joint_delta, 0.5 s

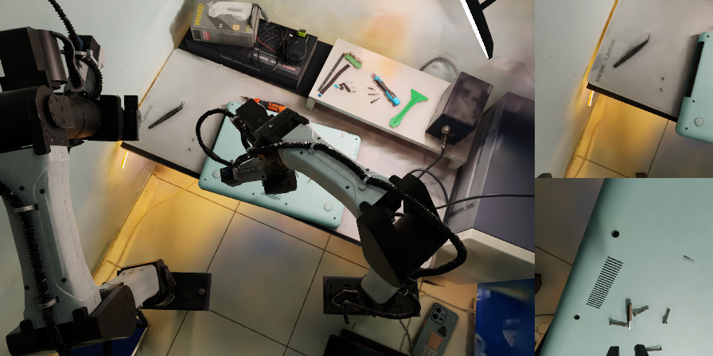R joints 42 103 76 -64 0 -58, 239 -13 85, -1 0 -100, 98 17 -1, 9. L joints 13 76 98 -85 6 12, 269 275 313, 46 0 -89, 0 -100 0, 94. Camera -15 10 892, 31 0 -95, 3 -100 1

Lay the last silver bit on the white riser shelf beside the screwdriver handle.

R502521454566505497499
